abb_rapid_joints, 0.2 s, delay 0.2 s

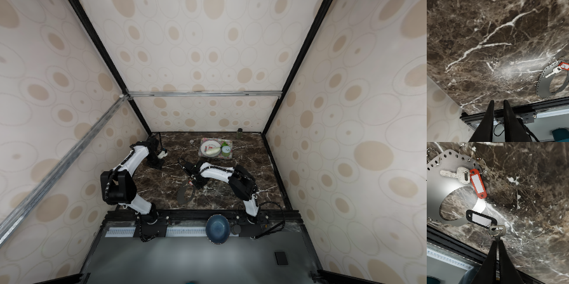R joints 60 112 85 -62 0 19, 182 15 73, 0 2 -100, 66 -75 -1, 6. L joints 0 92 74 -73 0 19, 278 307 135, -2 0 -100, -32 -95 0, 14. Camera -127 -60 903, 64 -1 -77, 0 -100 0
T_ROB_R: MoveAbsJ [60.1,112.4,84.8,-61.6,-0.1,19.5], vmax, fine, tool0;
T_ROB_R: g_MoveTo 5.6;
T_ROB_L: MoveAbsJ [-0.1,92.4,74.0,-73.2,-0.1,18.9], vmax, fine, tool0;
T_ROB_L: g_MoveTo 13.9;

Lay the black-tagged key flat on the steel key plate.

T_ROB_R: MoveAbsJ [63.6,121.3,95.7,-65.2,0.0,-13.9], vmax, fine, tool0;
T_ROB_R: g_MoveTo 1.2;
T_ROB_L: g_MoveTo 15.2;
